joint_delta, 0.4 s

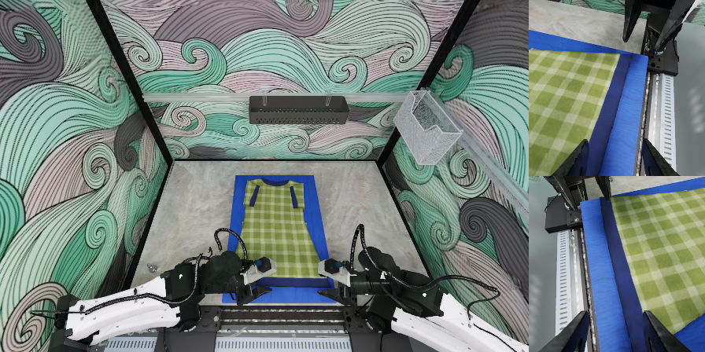R joints 53 24 31 -47 -21 -12, 68 -113 181, 15 78 -60, 97 -23 -5, 50. L joints -69 38 31 -29 8 0, 70 55 189, 16 -80 -58, -97 -25 7, 49. Camera -135 57 899, 65 0 -76, 0 -100 0

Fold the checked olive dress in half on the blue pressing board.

R730498518494889798501 L393424519359209293501
